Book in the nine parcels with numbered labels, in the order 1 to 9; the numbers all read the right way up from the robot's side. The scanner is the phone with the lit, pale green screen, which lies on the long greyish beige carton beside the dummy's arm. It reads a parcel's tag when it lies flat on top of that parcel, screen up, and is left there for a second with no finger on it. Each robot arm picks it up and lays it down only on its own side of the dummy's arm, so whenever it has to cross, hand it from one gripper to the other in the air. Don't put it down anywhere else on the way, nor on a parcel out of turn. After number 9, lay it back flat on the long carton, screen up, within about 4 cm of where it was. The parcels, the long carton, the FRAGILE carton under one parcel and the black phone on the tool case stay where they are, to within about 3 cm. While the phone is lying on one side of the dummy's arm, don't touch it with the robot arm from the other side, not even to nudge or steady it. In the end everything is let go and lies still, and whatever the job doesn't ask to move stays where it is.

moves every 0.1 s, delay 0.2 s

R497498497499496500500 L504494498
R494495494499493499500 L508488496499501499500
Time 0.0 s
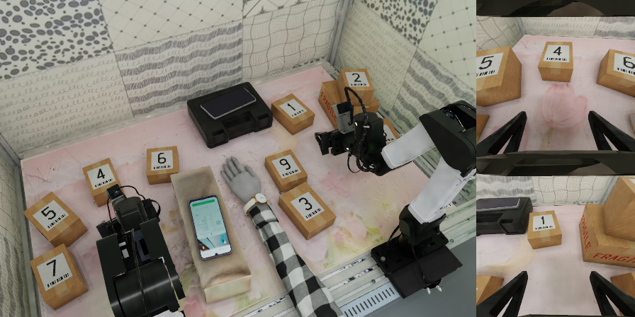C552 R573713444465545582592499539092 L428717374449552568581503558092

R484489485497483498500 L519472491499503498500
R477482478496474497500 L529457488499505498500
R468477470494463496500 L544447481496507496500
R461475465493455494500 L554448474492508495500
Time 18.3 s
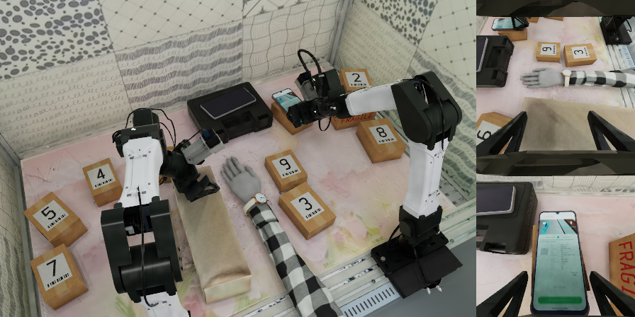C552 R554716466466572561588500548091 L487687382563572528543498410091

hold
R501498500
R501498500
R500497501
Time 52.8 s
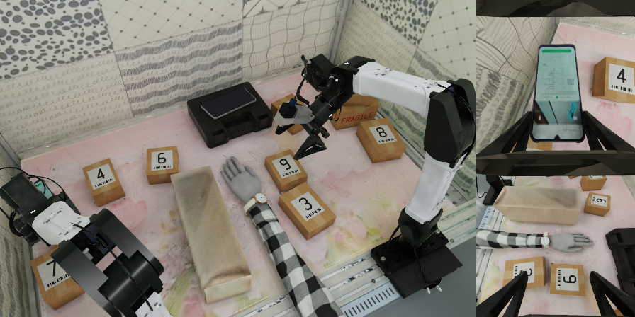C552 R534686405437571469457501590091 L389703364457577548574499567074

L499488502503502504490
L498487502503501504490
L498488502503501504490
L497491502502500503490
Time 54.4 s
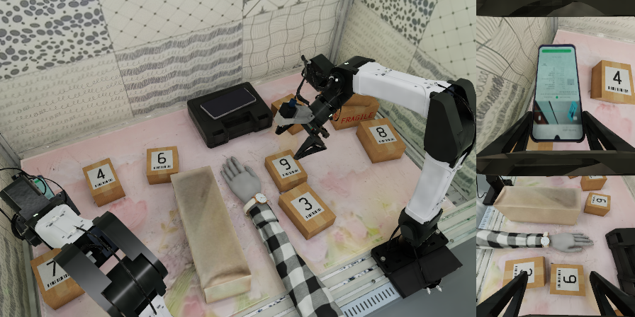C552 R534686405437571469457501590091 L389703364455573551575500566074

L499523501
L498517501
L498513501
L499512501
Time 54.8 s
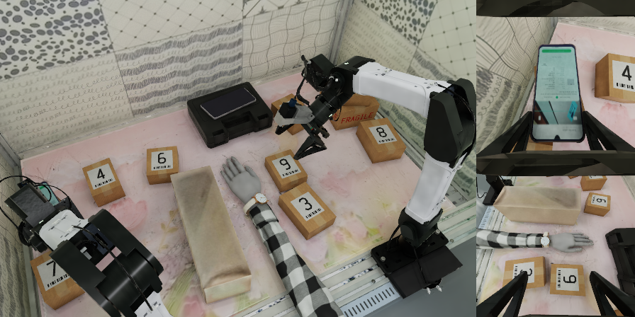C552 R534686405437571469457501590091 L389708364455573551575500566074

L500513500
L501514499
L501514499498500497518
L502515499498500497518
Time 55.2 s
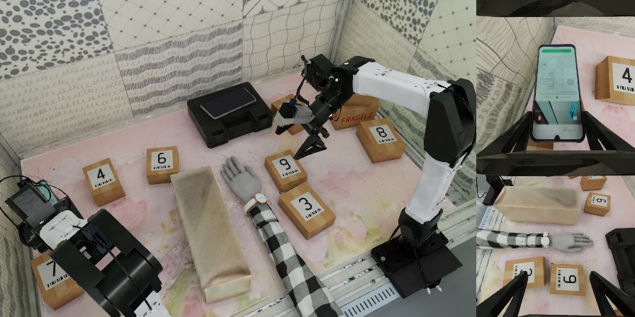C552 R534686405437571469457501590091 L388708365454572552575501566074

L502513498498500497517
L504513497497500496500
L506514495497500495500
L506512495497500496500
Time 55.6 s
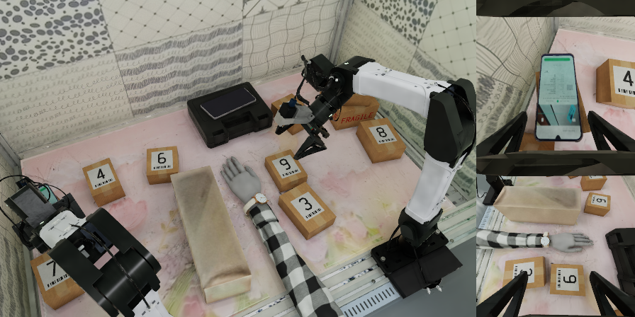C552 R534686405437571469457501590091 L387708366453571552575501566091

L506508495497500497500
L505507496498500497500
L504505497
L502503498
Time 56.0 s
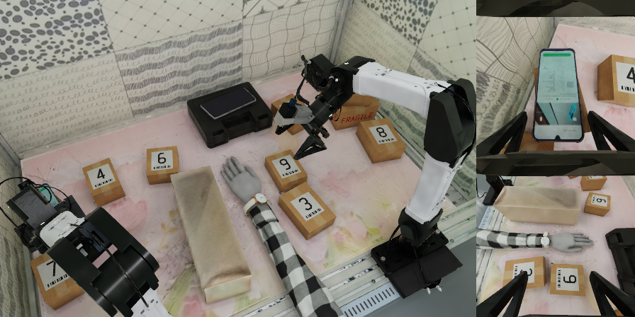C552 R534686405437571469457501590091 L388710365455573551575500566091

L501502499
hold
hold
hold
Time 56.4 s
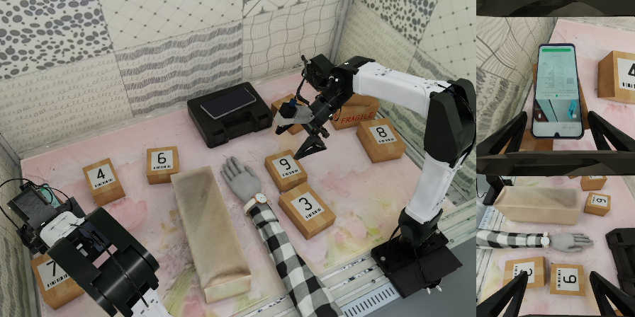C552 R534686405437571469457501590091 L389711364455574550575500566091

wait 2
L500500500500500500460
L500499500500500500460
L499499500500500500460
L500499500500500500460
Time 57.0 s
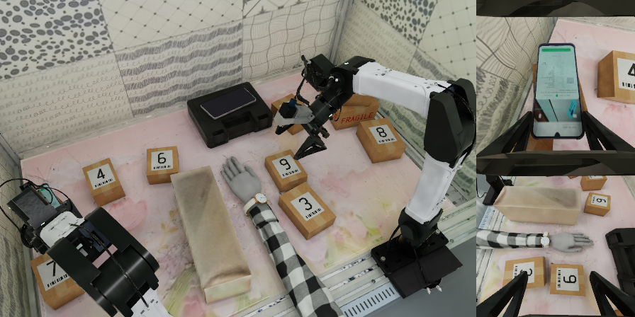C552 R534686405437571469457501590091 L389711364456574551575500566074

L500500500500500500460
L500492500
L501484501
L507469507500504500490
L513453512500508500490
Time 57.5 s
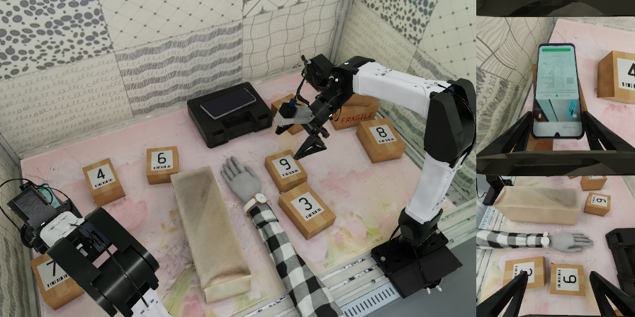C552 R534686405437571469457501590091 L389711364456574550575500566074

L529449526501517501490
L542447540503526503490
L553453556506534505490
L557460562508538506490
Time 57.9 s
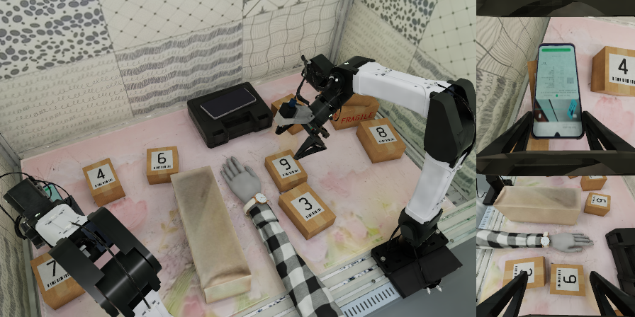C552 R534686405437571469457501590091 L395707367466580550581498559074

L558468562508539506490
L556474562509540506490
L555480564509540505490
L556487564508540504490
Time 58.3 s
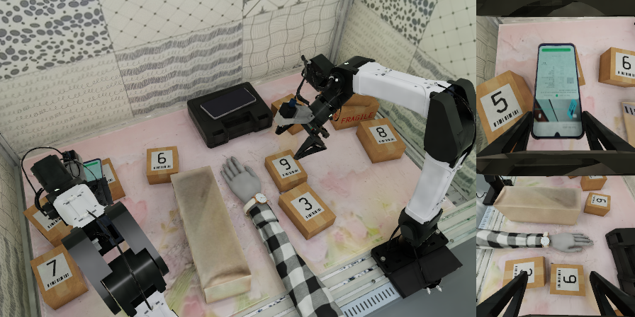C552 R534686405437571469457501590091 L415703383488579560597496525074

L554490559508537503490
L551489555509535503490
L542487546509530503490
L535486540509526502490
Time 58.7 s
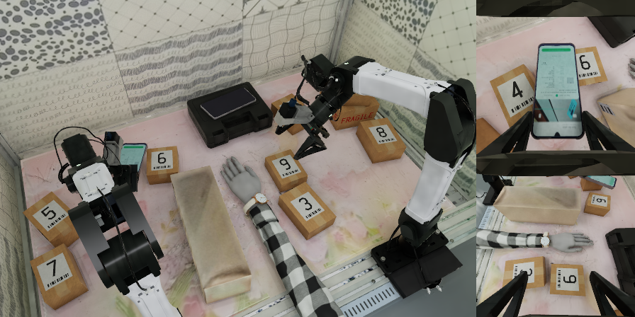C552 R534686405437571469457501590091 L432708399511579560599495489074

L526484530509519502490
L519483524509515501490
L513481517509510501490
L508479516509507501490
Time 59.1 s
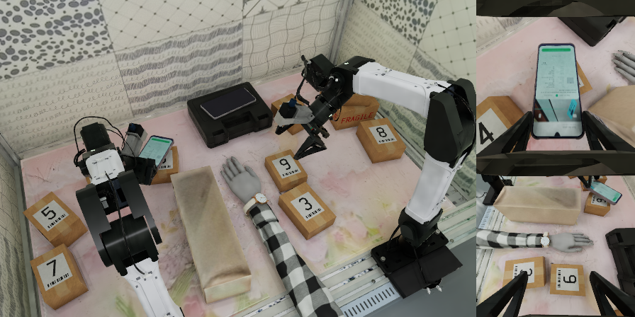C552 R534686405437571469457501590091 L440710406522579558595495470074

L506478515509505501490
L506477515509505501490
L506477515509505501490
L506478515508505501490
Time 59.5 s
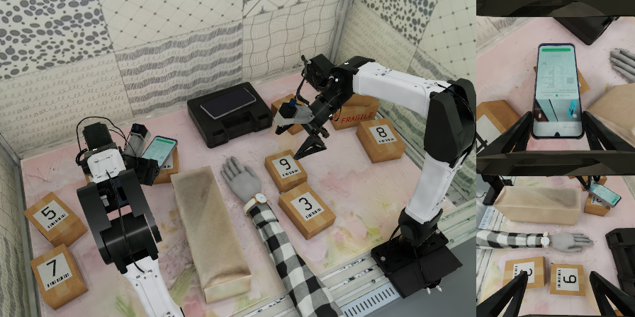C552 R534686405437571469457501590091 L440711406523579557595495468074

L505479514508504500490
L503484510506503500490
L501491505504501500490
L500495502
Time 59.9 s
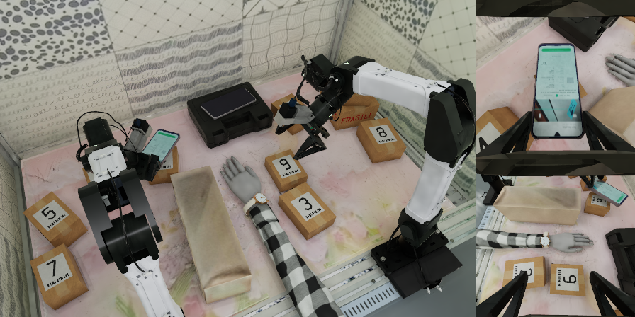C552 R534686405437571469457501590091 L442707410526575561593497464074

L499496501
L499497501
L499497500
L499498499
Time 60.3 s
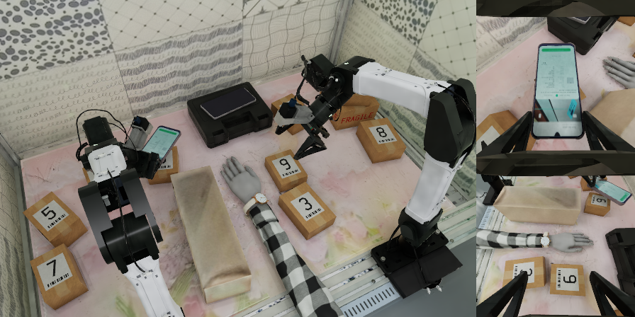C552 R534686405437571469457501590091 L442706410526574562593498464074

L500498499
hold
hold
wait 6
L500502499
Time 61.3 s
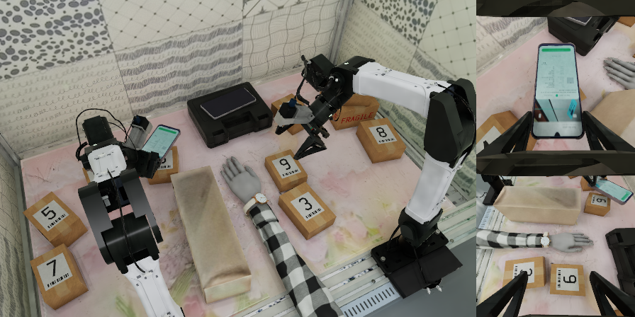C552 R534686405437571469457501590091 L442705410525574562593499464074

L500503499
L500502499
L500502499
hold
L499508500
L499514500
L499522500
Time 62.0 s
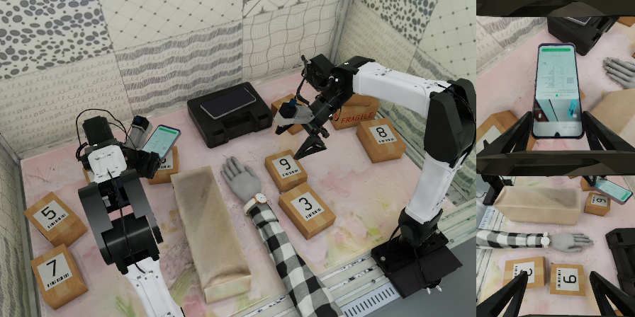C552 R534686405437571469457501590091 L442705410525574562593498464074

L499528501
L498528502
L497528503
L497526503
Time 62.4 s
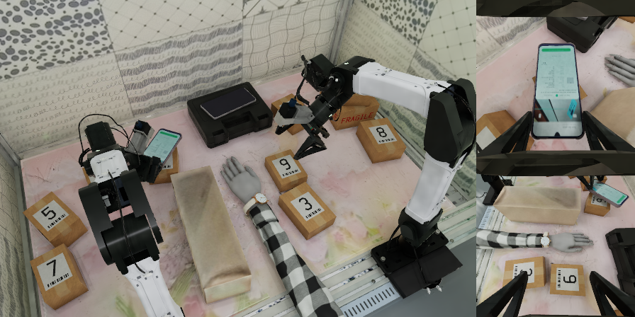C552 R534686405437571469457501590091 L442710409525574563593499464074

L498526503
L498524501497500499490
L499522501497500499490
L499520500496500499490
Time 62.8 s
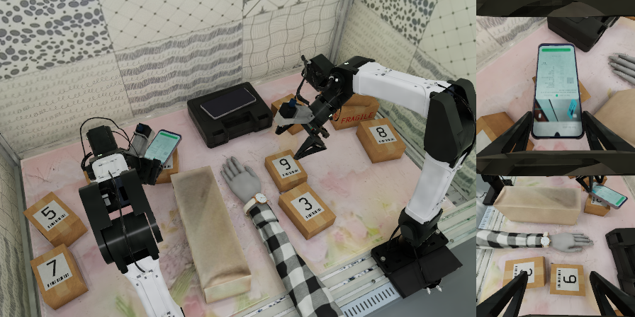C552 R534686405437571469457501590091 L442712410524573564593501464074

L499520500496500499490
L499520499496500499518
L499520499496500499518
L500518499496500499516
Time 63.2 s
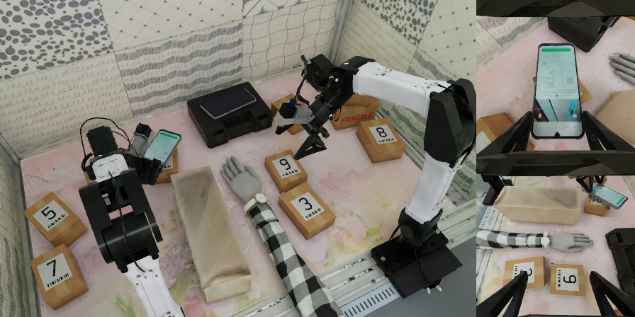C552 R534686405437571469457501590091 L442712410524573564593501464075

L501515497496500498500
L501511496496500499500
L501505497
L501503500
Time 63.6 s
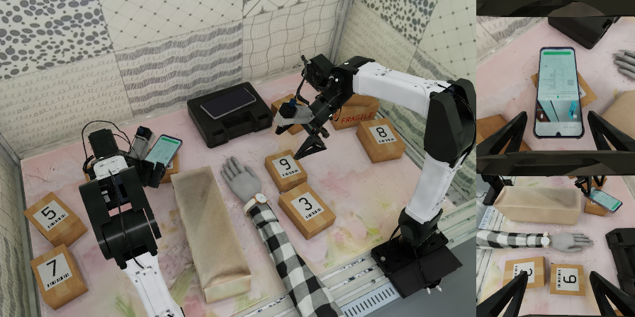C552 R534686405437571469457501590091 L442716411525573563593499464091

L502504502
L502504503
L501503501
hold
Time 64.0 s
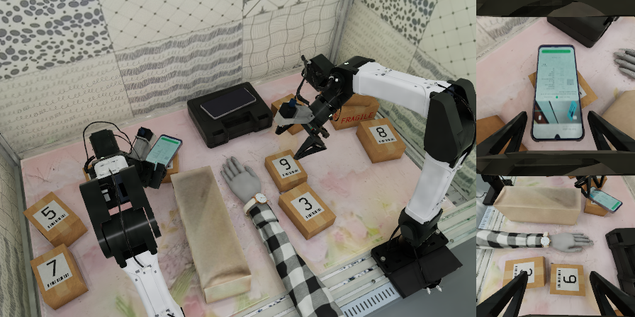C552 R534686405437571469457501590091 L442717411526574562593499463091

L497499500
L497499500
L497499500
L498500500
L498501499
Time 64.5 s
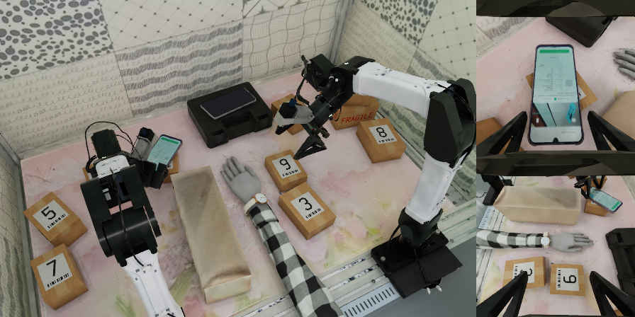C552 R534686405437571469457501590091 L443717411526574562593499463091

L498501499
hold
hold
hold
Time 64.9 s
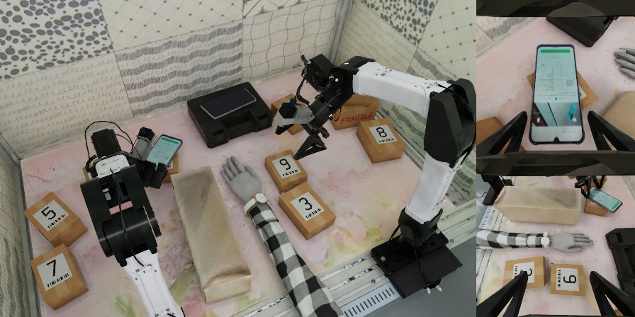C552 R534686405437571469457501590091 L442717411525574562593499463091

hold
L500500500500500499460
L500500500500500499460
L500500500500500499460
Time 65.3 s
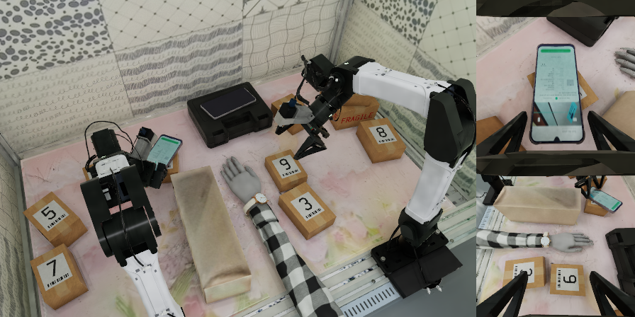C552 R534686405437571469457501590091 L442717411525574562593499464074

L501500500500500499460
L501500500500500499460
L501492500
L500484500
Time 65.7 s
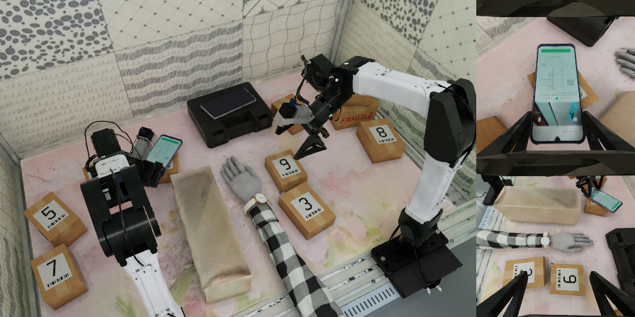C552 R534686405437571469457501590091 L442717411525575562593499464074

L500462498
L499442497502499500490
L493431486504496501490
L488423476506493503490
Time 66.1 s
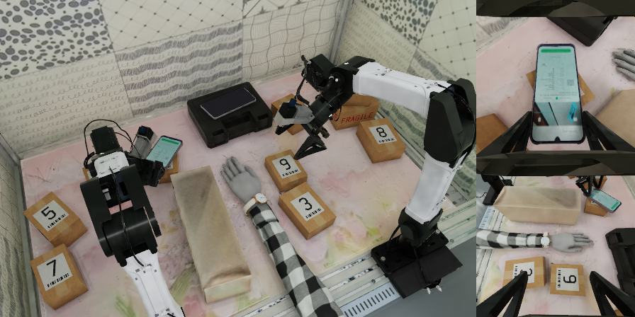C552 R534686405437571469457501590091 L443715410527577558593494464074

L478430453507486504490
L469444437507481504490
L466466422505477503490
L464480419504476502490
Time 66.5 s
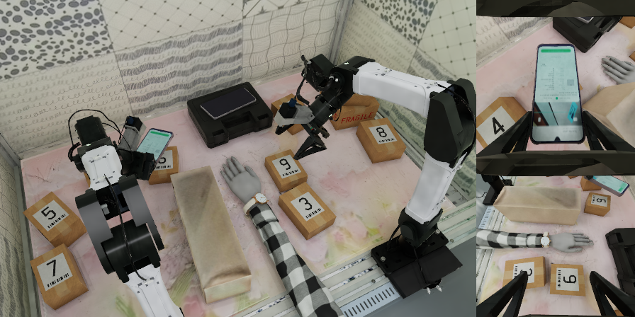C552 R534686405437571469457501590091 L437698398519576562597496476074

L464487421504476503490
L465487424505477504490
L465488425506478506490
L466490425505478506490
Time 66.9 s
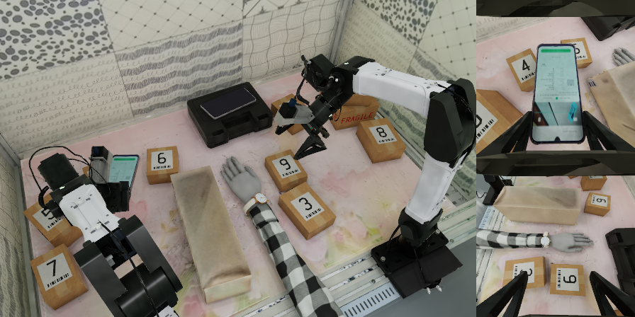C552 R534686405437571469457501590091 L425697370501578563600494505074

L467493425505479506490
L469495426505481506490
L474498434505485506490
L478500441505488506490
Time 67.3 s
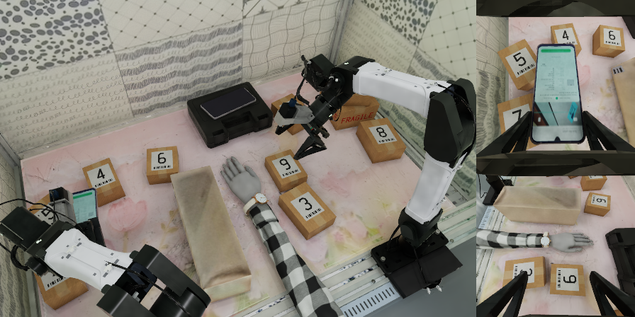C552 R534686405437571469457501590091 L411698343480578559593496537074

L486505459505493506490
L490509472505497507490
L495509489505502507490
L496507500505505508490
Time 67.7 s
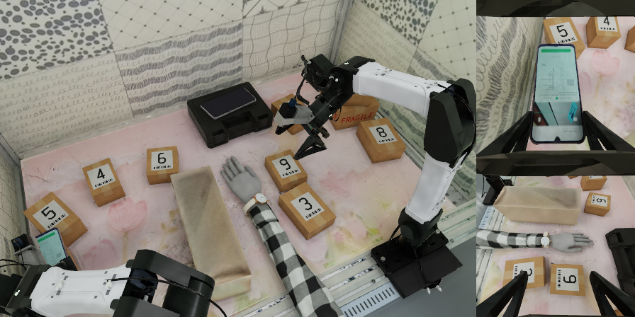C552 R534686405437571469457501590091 L404703322470579553584495555074

L496500506505505509490
L496494507505505509490
L496490507505505508490
L496489507505505508490
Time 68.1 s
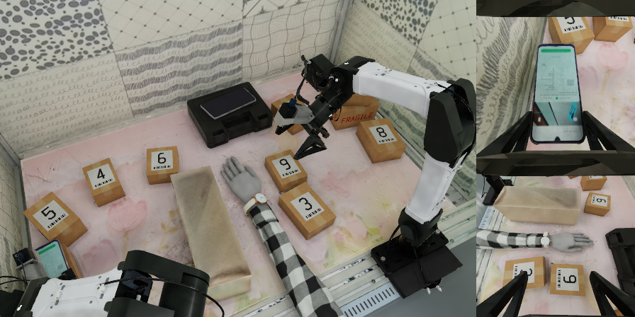C552 R534686405437571469457501590091 L405708321470579554584495554074

L496489507505505508490
L496490507504504507490
L497491506504504506490
L499493504503502505490
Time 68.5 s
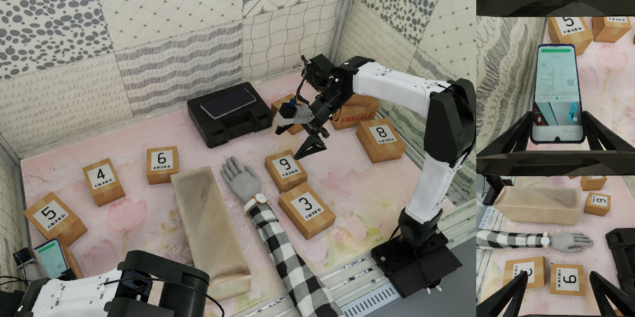C552 R534686405437571469457501590091 L404707322469577556585496553074

L501495502502502503490
L501496501
L499497500
hold
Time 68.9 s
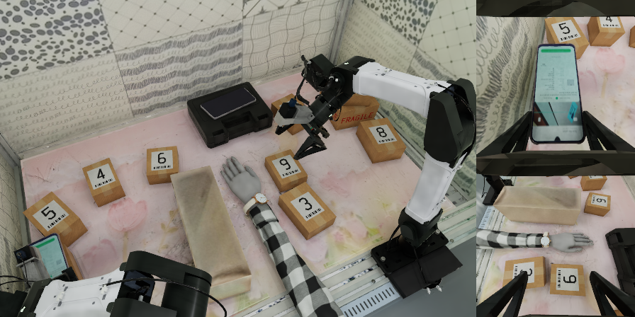C552 R534686405437571469457501590091 L404705323468574559586498550074

hold
L499507499
L499514499
L500521499
L501527499
L500524500
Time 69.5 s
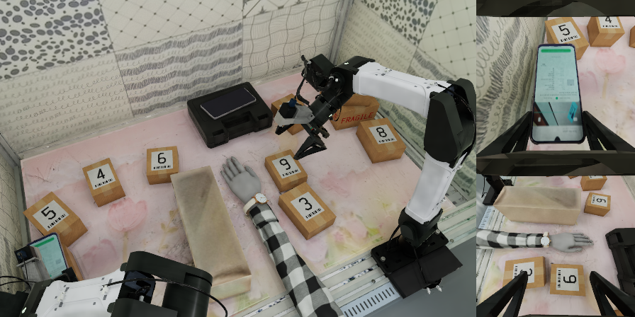C552 R534686405437571469457501590091 L404707323466573559586499550074

L498519500
L497512500
L498508500
L500508500
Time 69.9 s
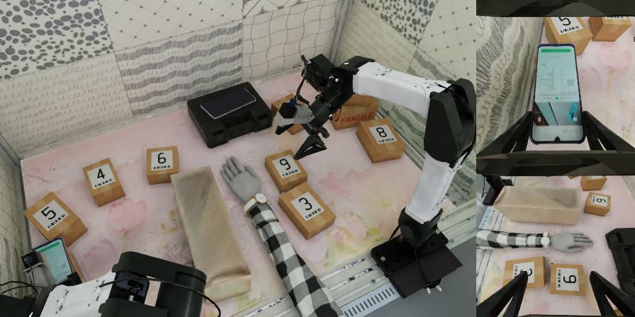C552 R534686405437571469457501590091 L404711323467574559586499550074

L502509500
L502509500499499497518
L503510500499499497518
L502509500499499497517
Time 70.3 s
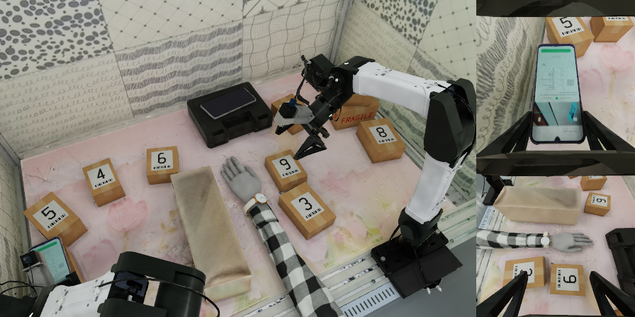C552 R534686405437571469457501590091 L403711323466573559586500550075

L504510498498499496500
L506510497498499495500
L505508497498498496500
L505505497498499497500
